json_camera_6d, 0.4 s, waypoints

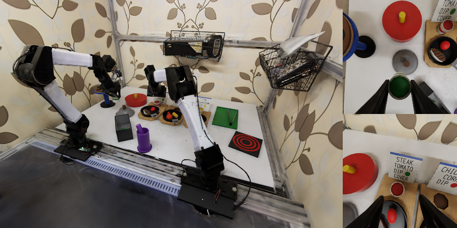R -87 -123 1028, 5 25 97, 99 8 -7, 70. L -331 -110 933, 13 56 82, 94 18 -27, 44. Camera 533, 0 -85 -52
{"right": {"position": [-0.087, -0.123, 1.028], "rotation": [0.091, -0.966, 0.244, 0.995, 0.077, -0.066], "gripper": 0.070}, "left": {"position": [-0.331, -0.110, 0.933], "rotation": [0.302, -0.811, 0.501, 0.945, 0.184, -0.272], "gripper": 0.044}}

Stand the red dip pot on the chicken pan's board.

{"right": {"position": [-0.100, -0.114, 1.044], "rotation": [0.063, -0.963, 0.263, 0.996, 0.043, -0.081], "gripper": 0.070}, "left": {"position": [-0.327, -0.125, 0.924], "rotation": [0.312, -0.845, 0.435, 0.934, 0.190, -0.302], "gripper": 0.034}}
